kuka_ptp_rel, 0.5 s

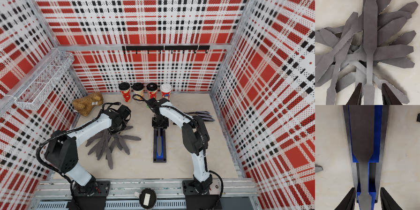R joints 34 117 99 -73 0 35, 321 -84 102, -1 0 -100, -1 -100 0, 38. L joints -30 95 72 -58 -23 -63, 315 199 113, 30 27 -91, 58 -81 -5, 29. Camera -131 -67 883, 64 0 -76, -1 -100 -1

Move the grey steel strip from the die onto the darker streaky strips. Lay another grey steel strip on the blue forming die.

R: PTP_REL {A1 0.06, A2 0.13, A3 0.19, A4 -0.05, A5 0.00, A6 -0.02}
R: GRIP(38.5)
L: PTP_REL {A1 0.03, A2 0.21, A3 0.32, A4 -0.17, A5 -0.01, A6 -0.01}
L: GRIP(27.9)
